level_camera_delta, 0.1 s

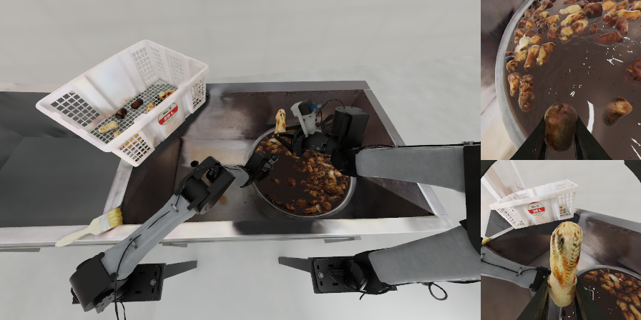R 132 452 333, -78 36 51, 60 21 77, 32. L 129 808 382, 47 73 50, 59 17 -79, 32. Camera 564, 1 88 47, 100 -1 0

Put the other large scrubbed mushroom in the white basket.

R500498502501500500498 L506522506502502500498
